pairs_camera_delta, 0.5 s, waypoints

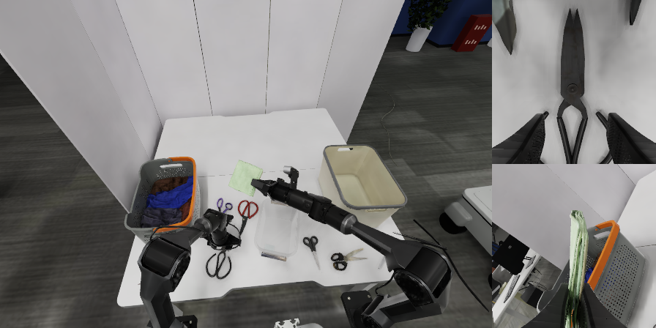R 36 63 741, -83 -30 48, 44 19 88, 7. L -96 337 895, 3 69 72, 97 15 -18, 49. Camera 936, -3 -69 -73

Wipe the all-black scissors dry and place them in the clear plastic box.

R: position x=+0 y=+0 z=+0 rotation rx=+0.1 ry=+0.0 rz=-0.1 grip=-7 | L: position x=+0 y=+31 z=+38 rotation rx=-0.5 ry=-0.2 rz=+0.2 grip=-1
